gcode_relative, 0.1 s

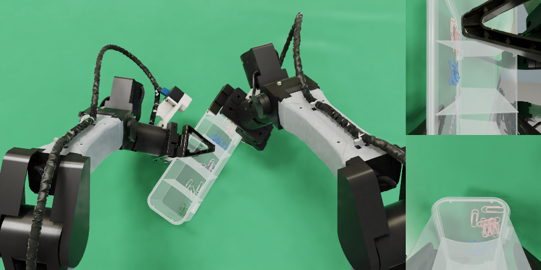R 427 -60 54, 24 39 -89, -51 -73 -45, 92. L 371 1 58, -8 -90 -43, -26 -40 88, 70. Camera 65 18 807, 41 -3 -91, -6 -100 0

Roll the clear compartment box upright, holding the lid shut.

T1 G91 G1 X-0.8 Y0.2 Z2.1 A0.0 B0.0 C0.0 S93.0
T2 G91 G1 X0.0 Y0.0 Z0.0 A0.0 B0.0 C0.0 S60.8
